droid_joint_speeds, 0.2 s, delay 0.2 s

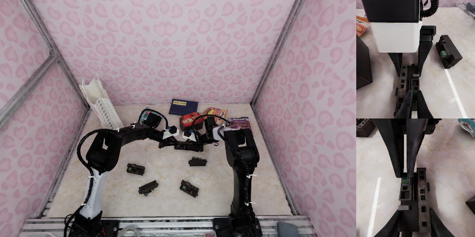R joints 9 124 76 -24 -50 -68, 404 -110 18, 7 78 -62, 100 -9 -1, 41. L joints -27 132 93 -20 54 53, 398 -49 53, -10 -86 -51, -99 11 2, 9. Camera -121 -61 880, 65 0 -76, -1 -100 -1

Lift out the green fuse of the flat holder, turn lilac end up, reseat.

[0.00, 0.00, 0.00, 0.01, 0.01, 0.01, 1.00, 0.21, 0.09, -0.07, 0.91, 0.06, 0.72, 1.00]
